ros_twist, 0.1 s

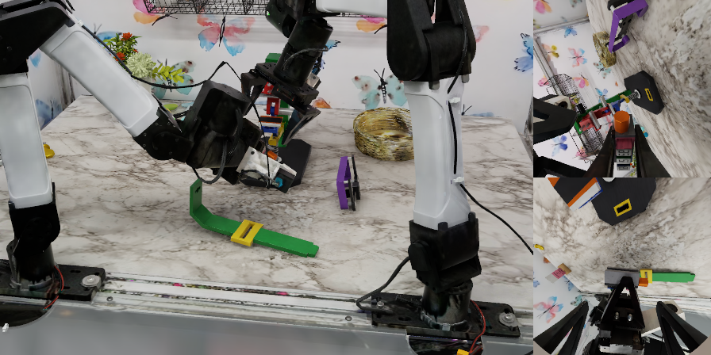R 266 -16 177, -7 42 -91, -44 -83 -35, 88. L 266 -5 125, 85 -37 -39, -22 42 -88, 22. Camera -722 -154 617, 87 12 -48, 14 -99 0

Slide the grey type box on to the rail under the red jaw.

right_twist: {linear: {x: 0.011, y: 0.008, z: -0.025}, angular: {x: -0.03, y: 0.01, z: -0.05}}
right_gripper: {position: 0.087}
left_twist: {linear: {x: 0.000, y: 0.000, z: 0.000}, angular: {x: 0.00, y: 0.00, z: 0.00}}
left_gripper: {position: 0.011}
